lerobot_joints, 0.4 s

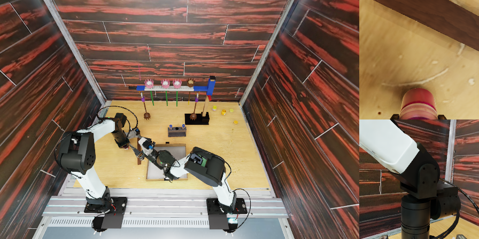R joints 64 117 52 83 7 -7, 250 163 231, 53 80 30, 82 -57 7, 55. L joints -4 105 69 -52 1 52, 330 282 38, 3 -1 -100, -82 -57 -2, 31. Camera -112 -47 859, 63 -2 -78, 0 -100 2
{"right_j1.pos": 64.0, "right_j2.pos": 117.2, "right_j3.pos": 52.4, "right_j4.pos": 83.0, "right_j5.pos": 7.5, "right_j6.pos": -6.7, "right_grip.pos": 60, "left_j1.pos": -3.7, "left_j2.pos": 105.1, "left_j3.pos": 69.1, "left_j4.pos": -52.0, "left_j5.pos": 0.7, "left_j6.pos": 51.6, "left_grip.pos": 34}

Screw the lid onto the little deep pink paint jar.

{"right_j1.pos": 63.9, "right_j2.pos": 117.3, "right_j3.pos": 52.2, "right_j4.pos": 83.0, "right_j5.pos": 7.2, "right_j6.pos": -6.8, "right_grip.pos": 62, "left_j1.pos": -4.1, "left_j2.pos": 105.1, "left_j3.pos": 68.5, "left_j4.pos": -52.5, "left_j5.pos": 0.2, "left_j6.pos": 51.1, "left_grip.pos": 0}
